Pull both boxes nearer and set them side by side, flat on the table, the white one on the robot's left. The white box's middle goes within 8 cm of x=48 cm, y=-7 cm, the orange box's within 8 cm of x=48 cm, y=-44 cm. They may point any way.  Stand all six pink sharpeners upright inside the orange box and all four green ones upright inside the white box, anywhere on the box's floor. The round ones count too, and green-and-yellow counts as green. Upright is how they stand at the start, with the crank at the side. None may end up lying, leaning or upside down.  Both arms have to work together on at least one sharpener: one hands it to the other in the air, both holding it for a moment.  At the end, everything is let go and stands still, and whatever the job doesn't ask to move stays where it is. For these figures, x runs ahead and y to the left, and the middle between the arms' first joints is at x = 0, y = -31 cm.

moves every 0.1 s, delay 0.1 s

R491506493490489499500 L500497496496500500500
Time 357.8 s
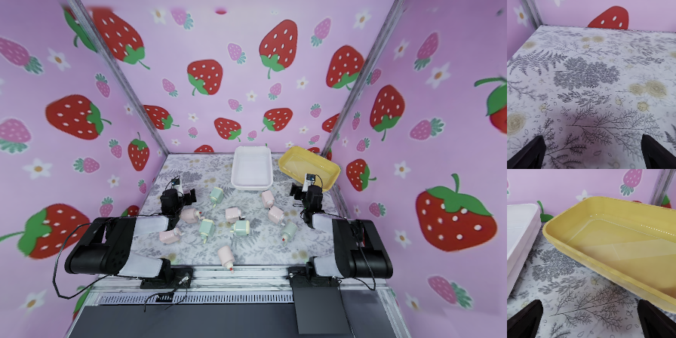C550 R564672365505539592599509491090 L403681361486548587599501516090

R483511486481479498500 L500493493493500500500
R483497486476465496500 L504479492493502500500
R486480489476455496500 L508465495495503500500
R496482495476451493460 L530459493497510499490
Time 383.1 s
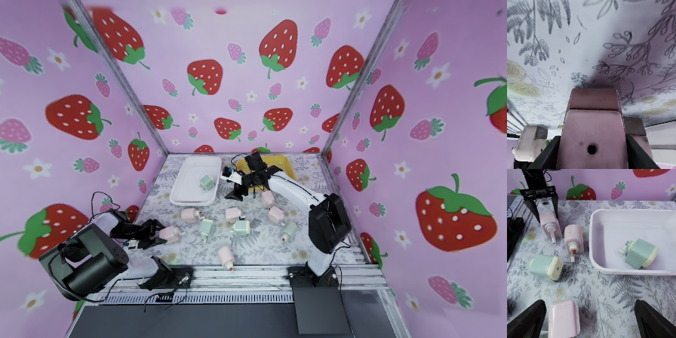C550 R467647342416554500500501600084 L394686303549586514465504594056

R499503500 L499500503501500501490
R500502501 L500499501500500500490
L502487497498500499490
L505474492495500498490
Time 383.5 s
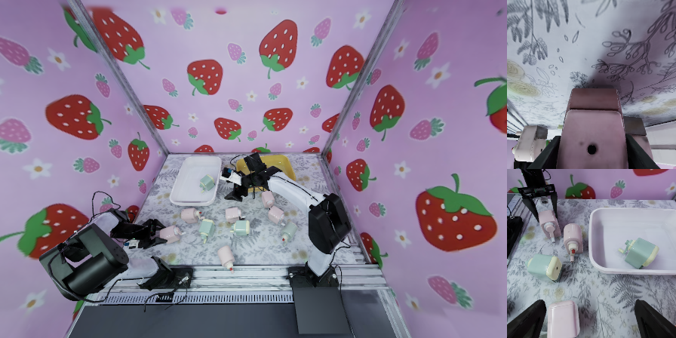C550 R467648342416554500500500600084 L394686303549586514465504594056

L506449488492499500490
L507427484489498503490
L509416494492497505490
L514415501493495505490
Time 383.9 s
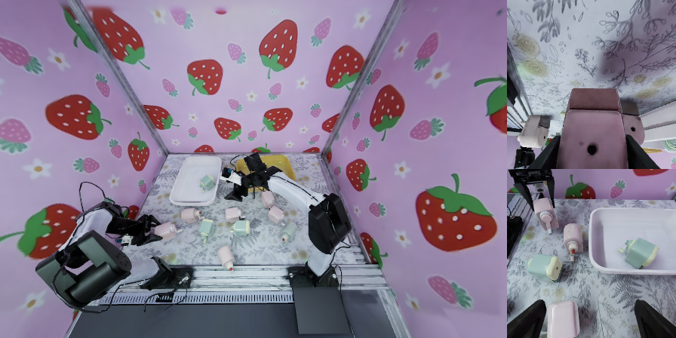C550 R467648342416554500500500600084 L393673304545589513465504594056

L534433523496498500490
L550449542498501496490
L565470553501506494490
L568482560503507493490
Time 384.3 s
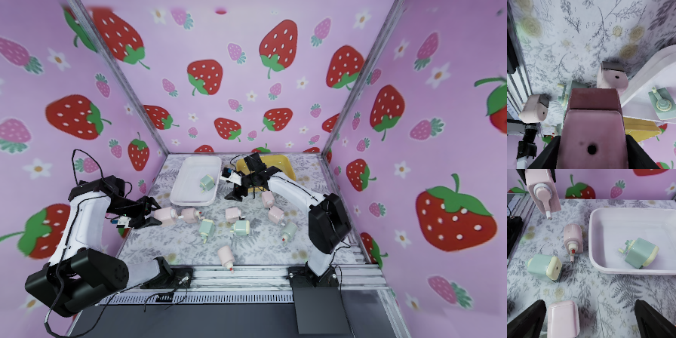C550 R467648342416554500500500600084 L404652314541591511472501596056

L568491562504509494490
L568492565506510495490
L565500562507511495490
L563508557507511495490
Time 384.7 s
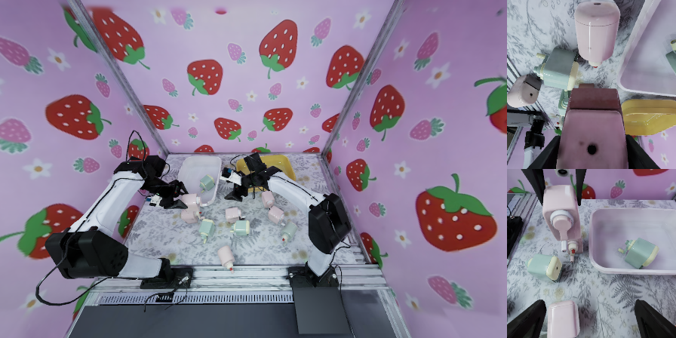C550 R467648342416554500500500600084 L427652331546589502490503599056

L544511538504508496490
R499501500 L527509523503505497490
L511500512503502497490
L504493509504500497490
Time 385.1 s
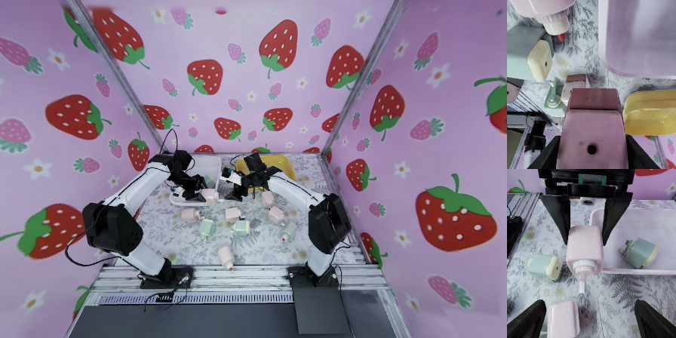C550 R467648342416554500500500600084 L441658340547588496501504600056

L502492508504499498490
L503492507503499498490
L502492507503499498490
L502492507503499498490
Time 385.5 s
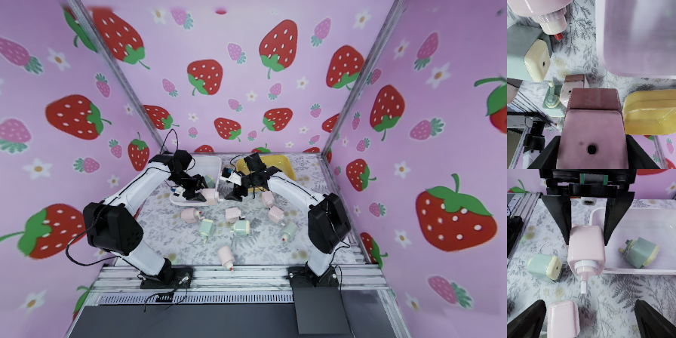C550 R467648343416554500500501600084 L441658341547588496501504600056

L502492506503500498490
L502494505503500498490
L501497503
hold
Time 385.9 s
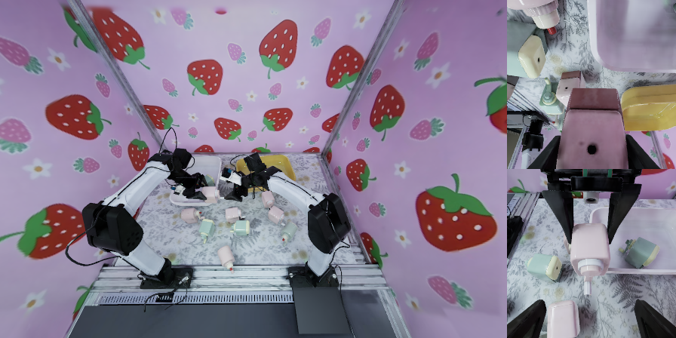C550 R467648343416554500500501600084 L442657342548587499500501600056

hold
hold
hold
R492505505
R485510510501501501500
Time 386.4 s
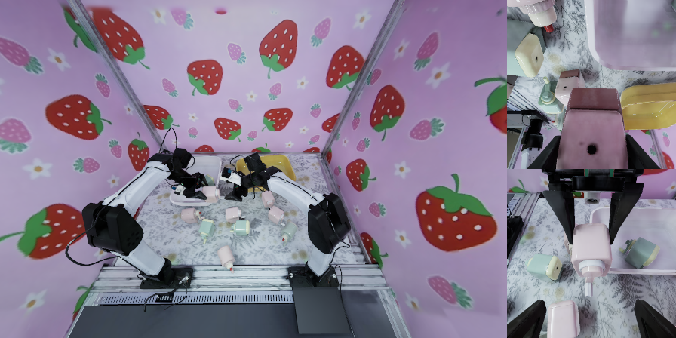C550 R467648342416554500500501600084 L442656342549587499500501600056

R469516511502502502500
R459518511503503503500
R453519507503503502500
R452520506503503502500
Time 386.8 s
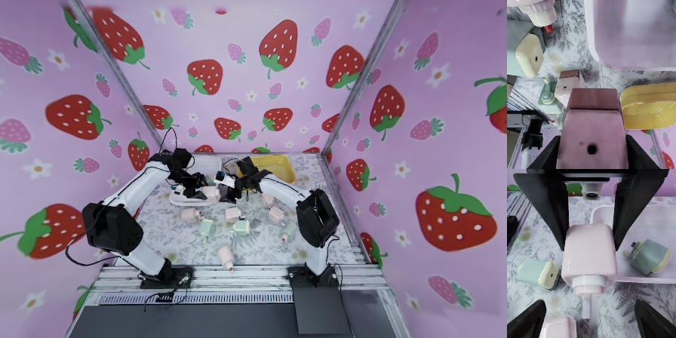C550 R457656343416555498499502600084 L442656343549587499500501600056

R463515506503502501500
R474511506502502501500
R488503507502502501500
R496497507502502501500
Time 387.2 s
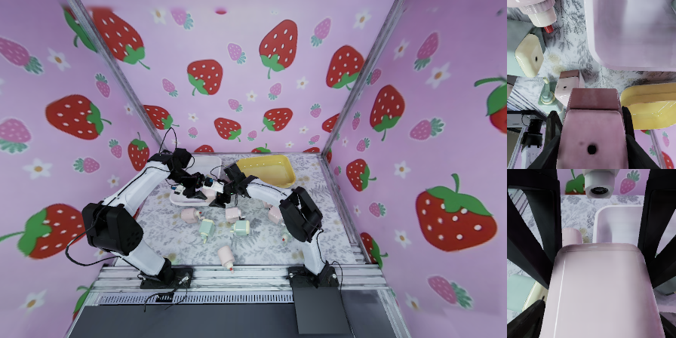C550 R446664341417555496498503600084 L442656343549587499500501600056

R499495507502502501460
R499495506502502501460
R499496506502502501460
R499495504502501501460
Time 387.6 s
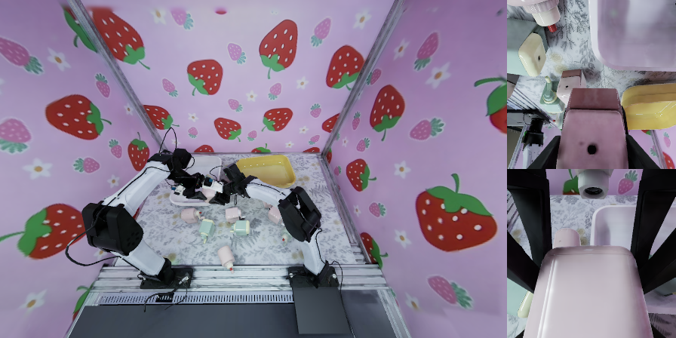C550 R445664342417555497498502600056 L442656342549587498500502600056

R499496504502501501460
R499496504502501501460
R501494502
R502493500
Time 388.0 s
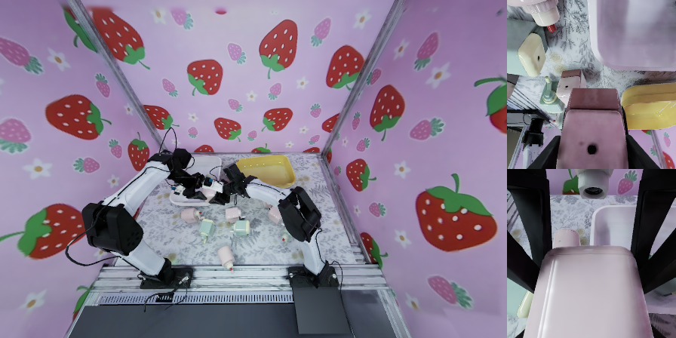C550 R445664342417555498499502600056 L442656342549587498501502600056

R502493500
R502493500
R502493500
R502493500
R502493500
R502493500
R502494499
R502494499
R502494499
R502494499
R502495499
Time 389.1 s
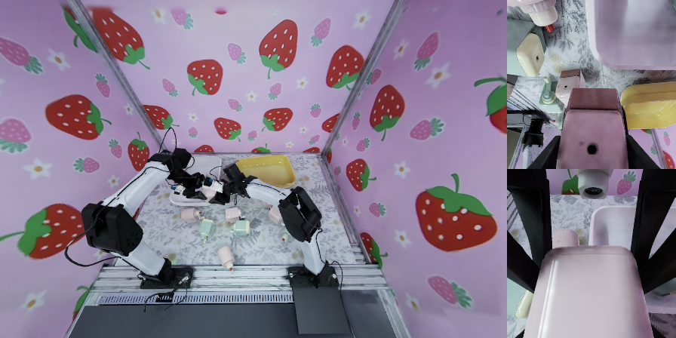C550 R445664342417555499499501600056 L442656342549587499501500600056

R501495500
R500496500 L498502500
R500496500 L498502500
R500496500 L498502500
R500496500 L498502500
R500496500 L498502500
R500496500 L499502500
R500497500
R500497500
R499496500
R499496500
R499497500
R499497500
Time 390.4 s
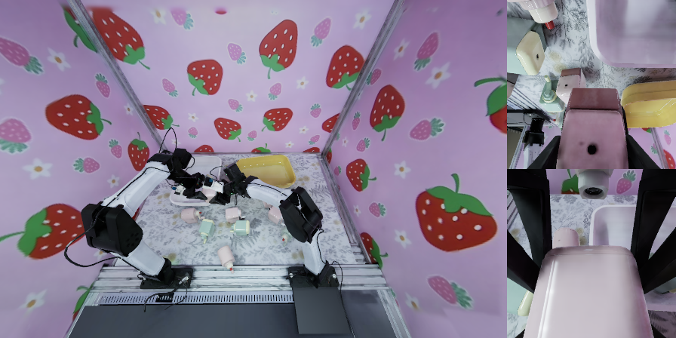C550 R446663342417556499499501600056 L443656342550587499501501600056

R499496500
R499497500 L499501500499500500525
R499497501 L499501500499500501525
R499497500 L496500494497501501522
R499503499501498500490 L499497485494505500500
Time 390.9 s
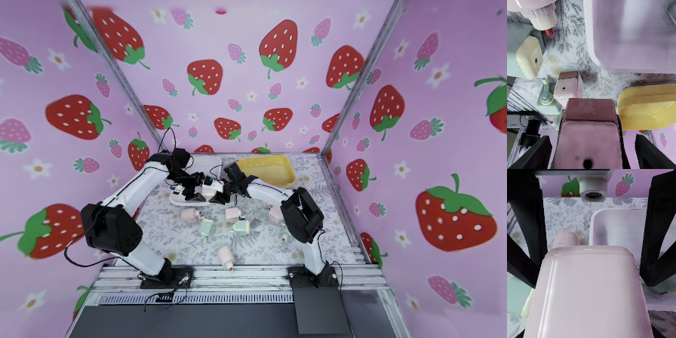C550 R446661342416554500500501600056 L441656343548588501498500600079

R509509499500497499490 L491481481494508499500
R520509498500497499490 L481466479495510498500
R542506514498508497490 L464463480502512497500
R559501533498520495490 L453471476506514497500
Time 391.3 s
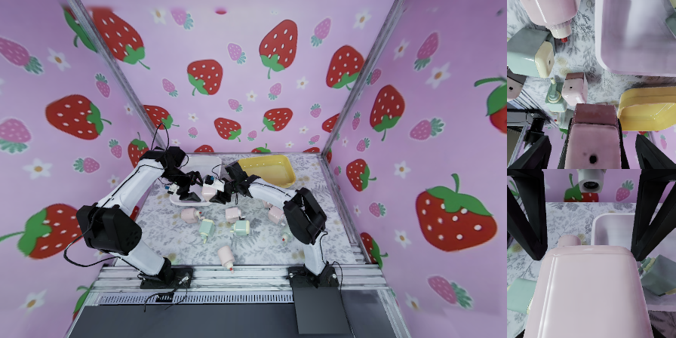C550 R449659342415553499500502600056 L435651341547588499499502600080

R560486566500536497490 L442504472507515500500
R554476591502548499490 L437525473511515503500
R548493600501553498490 L440553469506513502500
R547511603499555497490 L443569472503512501500
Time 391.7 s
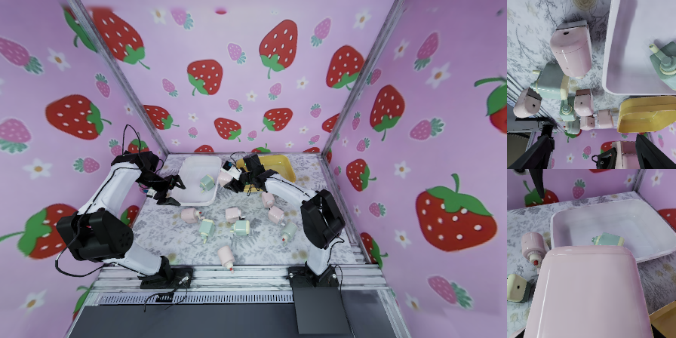C550 R467651360419552527533502594056 L413655334546589500500500600080

R548521602498555497490 L463558479501509499500
R550531602497555496490 L480541486500507498500
R547540595497551496490 L496518496502507497500
R544542589499547496490 L503505499501506497500
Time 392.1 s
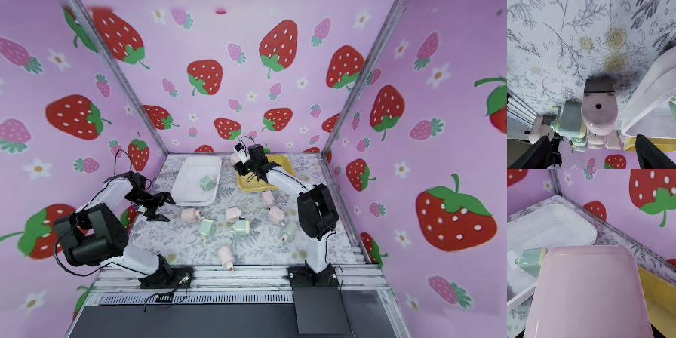C550 R479650388442552563574503567056 L400672325546589496500504600080

R528541564499532496490 L507497502502505496500
R514539541499519495490 L509494504502504495500
R508531521499510495490 L509494504502504495500
R504522513500506495490 L509494504502504495500
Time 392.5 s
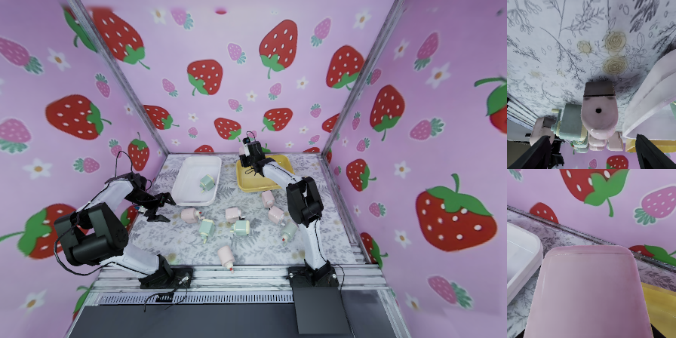C550 R487658406462553576590503543056 L399673325546589497501503600080

R503518510500504495490 L508494504502504496500
R503518510500504495490 L508494504502504496500
R503520509500504495490 L507495503502503496500
R504522508499504495490 L506496500501503497500
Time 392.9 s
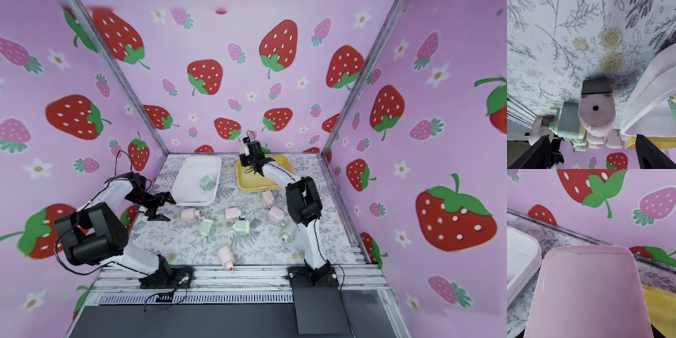C550 R487657407463552577591503542056 L400672326547588498501501600080

R503522506499503495490 L505498498
R502516504499502496490 L503498498
R500504502
R499496501
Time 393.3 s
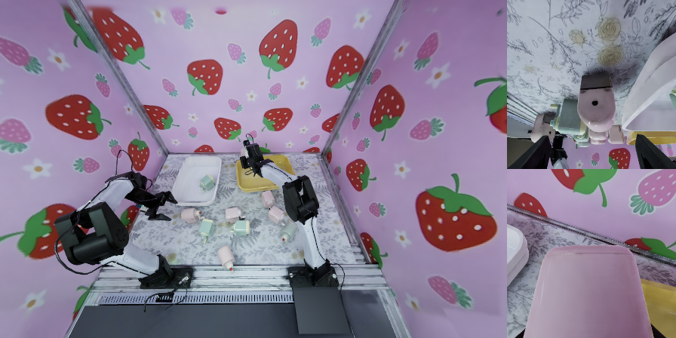C550 R488665408468556577592501538056 L401672326550587498504500600080

R498493500
R497496499
R498497499
R498497499
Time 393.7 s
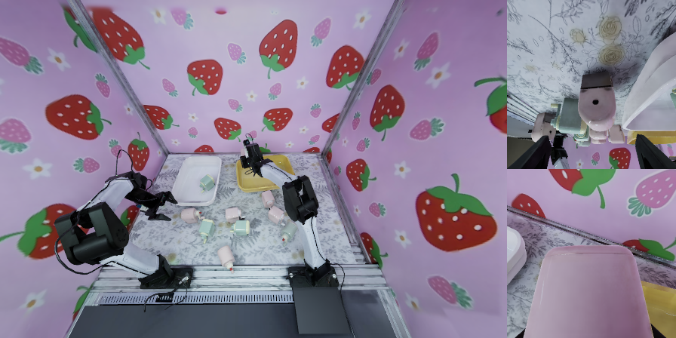C550 R488664409469555577593499538056 L401672326550587497504501600080

R499497499
R499498499
R500498499
R500498499
hold
R500498500
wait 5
R498507504503500502490 L502505509501497500500
R495516508505500503490 L504509518502494499500
R495544508505500503490 L508517519503494499500
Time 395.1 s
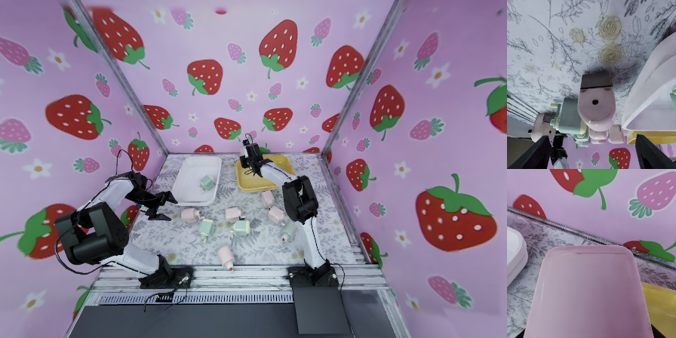C550 R487663410468553578592499538056 L402672327549587498503501600080

R497577505503500502490 L511524517503494499500
R500599498496500498490 L514528511502496499500
R503603493492500496490 L516529507502496499500
R504573491493500496490 L516529505501497498500
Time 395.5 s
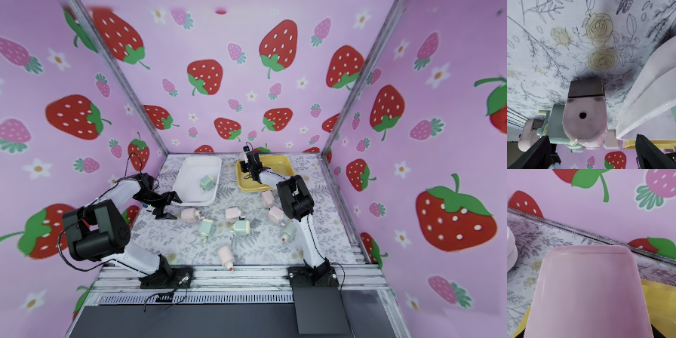C550 R487679411467551580592500538056 L405678330549587500501500600080

R503541494496500498490 L516529503501497498500
R502519497 L514523501500498498500
R501514498 L511518499
R502516497499500500514 L507510500500499498500
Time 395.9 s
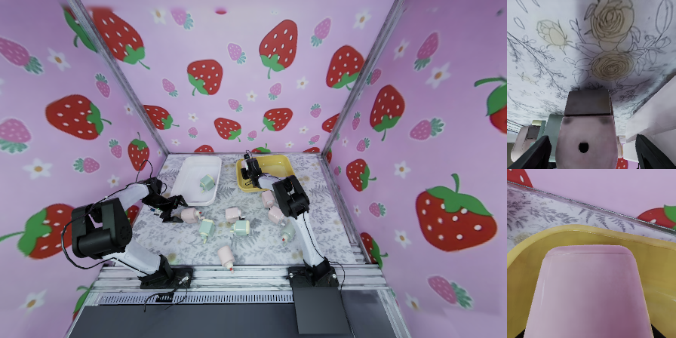C550 R487690409469555578592499538056 L410686329550587498501502600080

R502518496498500499513 L504506501
R503511494497500499512 L503504502501499498460
R505508490496500498500 L503504502501499498460
R512488470493500497500 L504503499499499498460
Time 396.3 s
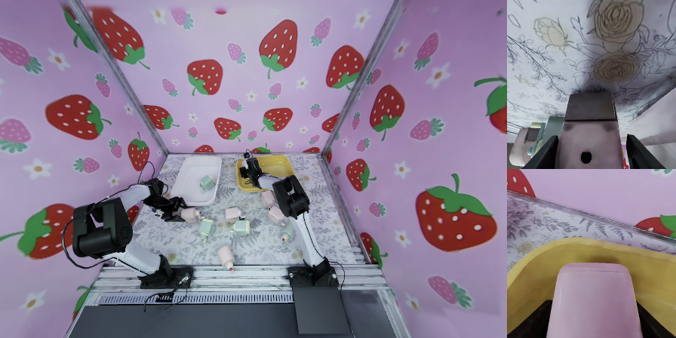C550 R487688410468552579592499538068 L410687328550587498501502600059

R518464452493500497500 L504503497499499498460
R518445451495500498500 L506489493497499497460
R512435462500500500500 L507475489495499497460
R507461478 L509448485492497496490
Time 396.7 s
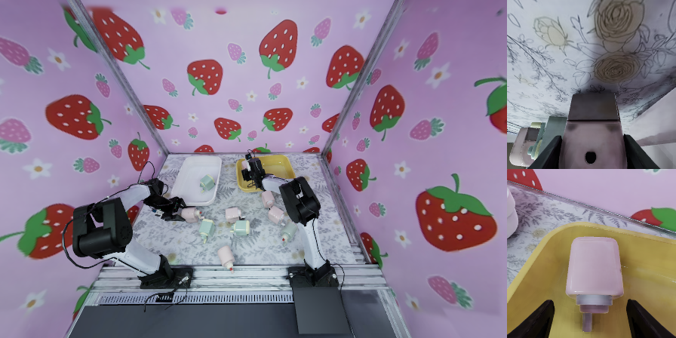C550 R491677399467554578592499539068 L411686328550587497501503600055

R508498484495501498500 L510423485492495496490
R508525488491501496500 L520407504495493498490
R508531488490501495500 L532404518496491498490
R507527490491501496500 L552428539500493498490
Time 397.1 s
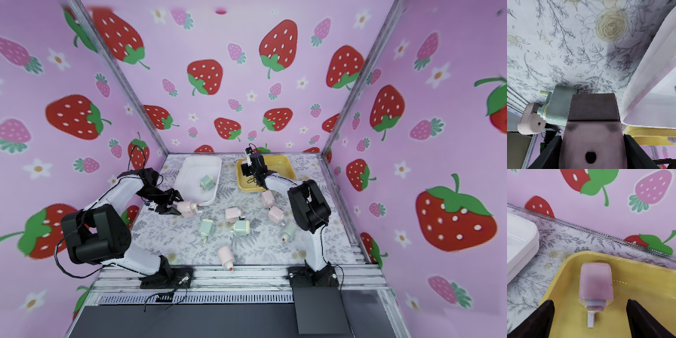C550 R490664397465548580592500540068 L413666331549587497499504600055

R507525491492501496500 L564454553503493496490
R507525491492501496500 L568493552500495496490
R507525491492501496500 L565516552500496496490
R506522495493501497500 L544521535500498497490
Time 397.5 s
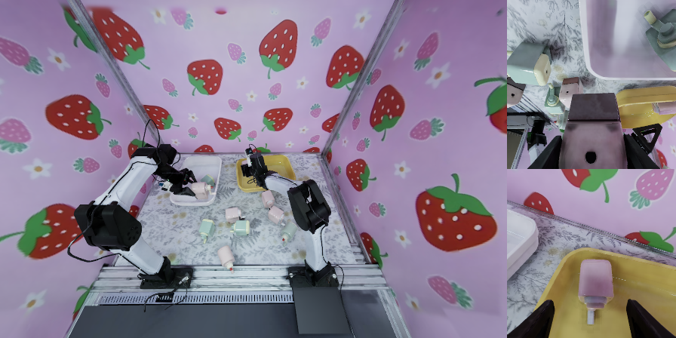C550 R491666397466550579592500540068 L432653345548588499500500600055

R505516501496501498500 L527516523501499498490
R503510504 L511503514503499498490
R503508504 L504496511504498498490
R502505504 L502494509504498498490
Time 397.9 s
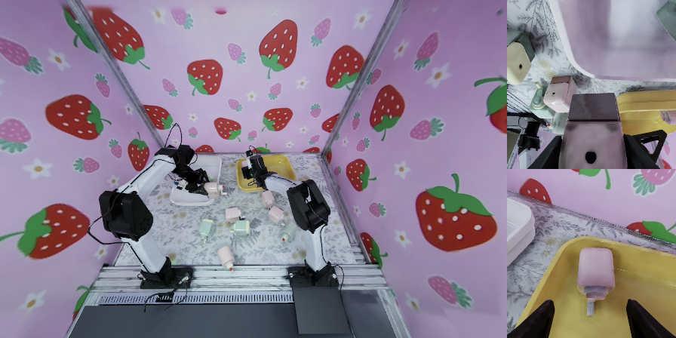C550 R492670395467554577592499540068 L441660350547588495502504600055

R502503504 L502494509504498497490
R502502504 L502494509504498497490
R502503504 L503493509504498497490
R501502504 L503494507503499497490
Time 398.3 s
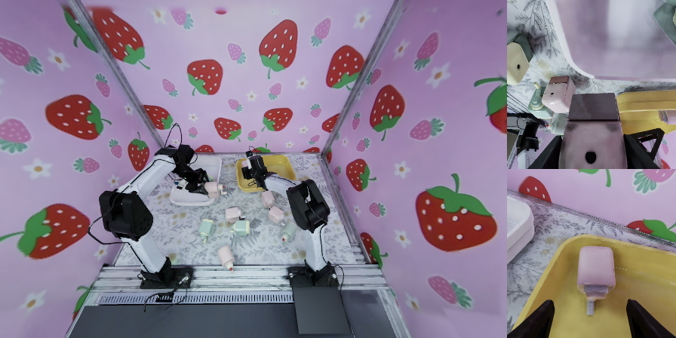C550 R492671395467555577592499540068 L441660351547588496501503600055

R501500503 L503494505503499498490
R501497504 L503496502
R501494503 L502497500
R500495503 L501497499
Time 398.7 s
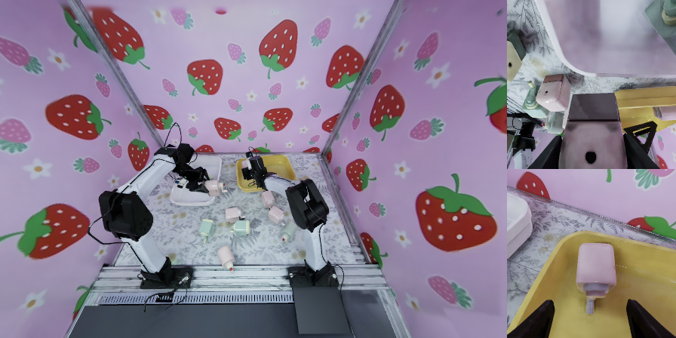C550 R492672396467555577592499540068 L442659353548588499500501600055

R500497501 L501498498
R499498500 L501498498
L500498498
L499499498
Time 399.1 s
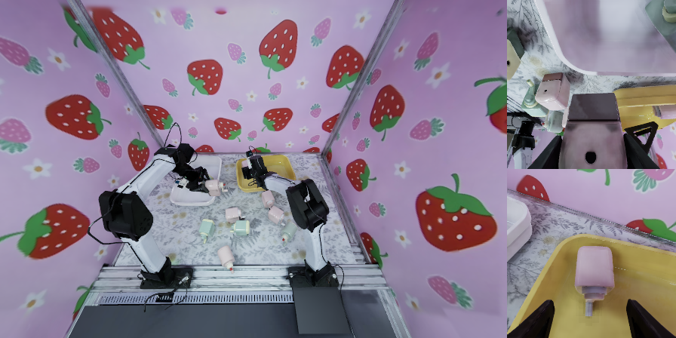C550 R492671396467555577592499540068 L442659353549587499500501600055

L499498498
L500499498
L500499498
hold
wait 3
